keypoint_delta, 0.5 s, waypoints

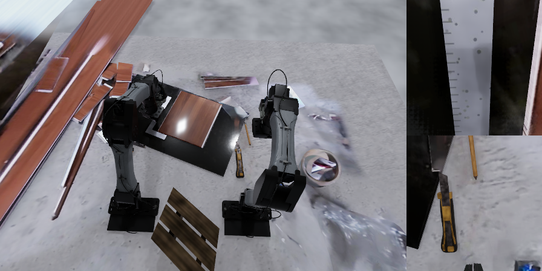R 240 742 413, 0 99 16, 100 0 -2, 3. L -224 912 592, 0 100 2, 91 1 -41, 23. Camera 943, 2 88 48, 100 -2 0

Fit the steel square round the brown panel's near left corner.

R500500500496500500505500500 L502519493479500498520501481
